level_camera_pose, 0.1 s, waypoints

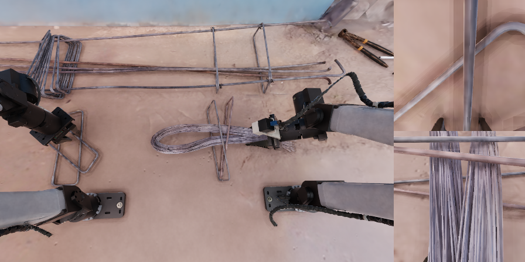R 181 529 136, -82 58 -3, -3 0 100, 42. L -395 555 148, 1 100 -4, 59 2 80, 32. Camera 567, 3 96 28, 100 -3 0
R545632284418558497497500600042 L401639287501600496559502580032

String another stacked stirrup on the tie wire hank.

R545632284418557497497500600000 L401640288501600498558501581000
